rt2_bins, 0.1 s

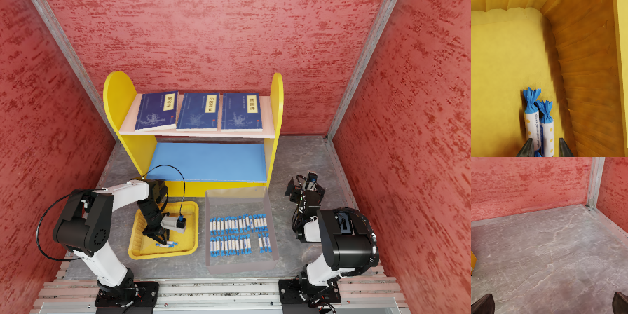R 372 -344 115, 95 -21 -23, -23 -97 -5, 93. L 173 209 38, -45 -23 -86, -89 13 43, 20. Camera -118 -62 887, 63 0 -77, -1 -100 -1

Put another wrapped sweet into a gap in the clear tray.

0 128 128 128 128 128 128 0 127 128 126 128 128 127 199
